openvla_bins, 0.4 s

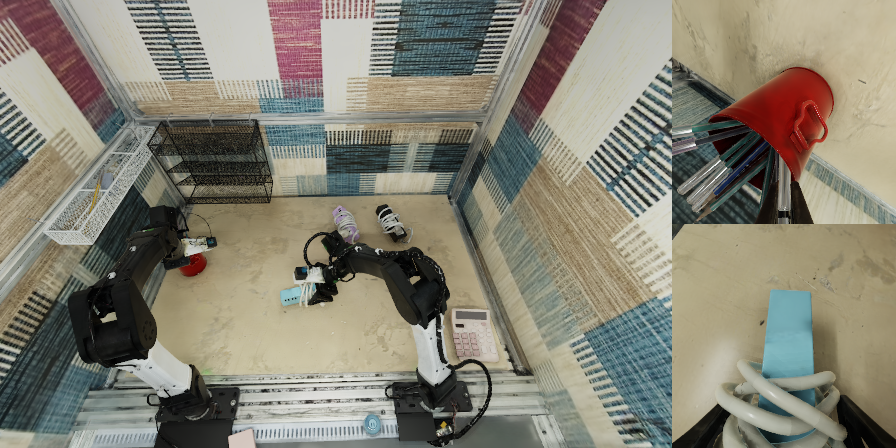R -86 217 913, -69 59 42, -24 -74 63, 74. L -498 99 901, -33 26 91, 30 94 -16, 8. Camera 890, -1 -63 -78

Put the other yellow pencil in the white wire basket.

127 102 110 129 135 136 90 131 120 95 126 121 131 0
